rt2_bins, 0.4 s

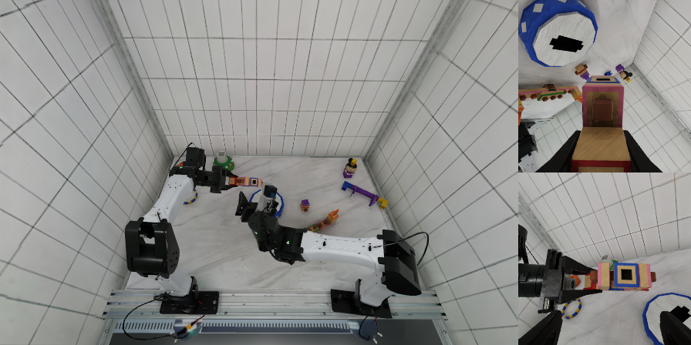R 273 81 298, 96 25 -13, 18 -90 -39, 82. L 382 156 238, 33 -77 -55, 82 -6 57, 31. Camera -129 61 893, 65 0 -76, 0 -100 0

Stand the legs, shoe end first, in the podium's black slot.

0 128 129 128 128 127 129 27 128 128 129 128 128 127 255
